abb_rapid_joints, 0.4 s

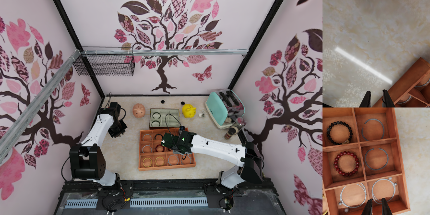R joints 64 90 74 -71 25 68, 186 -86 139, 39 -16 -90, -10 -99 14, 13. L joints -2 88 74 -71 1 -39, 281 297 132, 8 -1 -100, 62 -78 6, 16. Camera -123 47 883, 64 -1 -77, -1 -100 0
T_ROB_R: MoveAbsJ [63.9,89.7,73.5,-71.3,25.1,67.6], vmax, fine, tool0;
T_ROB_R: g_MoveTo 12.8;
T_ROB_L: MoveAbsJ [-1.7,87.8,73.5,-70.9,1.3,-38.8], vmax, fine, tool0;
T_ROB_L: g_MoveTo 16.3;

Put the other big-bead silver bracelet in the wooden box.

T_ROB_R: MoveAbsJ [59.6,101.1,98.9,-82.9,11.8,59.7], vmax, fine, tool0;
T_ROB_R: g_MoveTo 11.9;
T_ROB_L: g_MoveTo 15.5;
